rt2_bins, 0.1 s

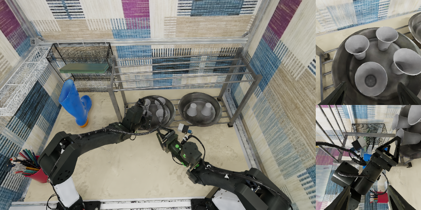R 275 -68 214, 75 66 3, 5 -1 -100, 61. L 423 11 139, 79 -28 -54, -34 -94 0, 80. Camera -111 -64 885, 63 0 -78, -2 -100 -1

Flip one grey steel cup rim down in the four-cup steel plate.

0 127 129 129 131 128 129 89 128 128 128 128 128 128 36
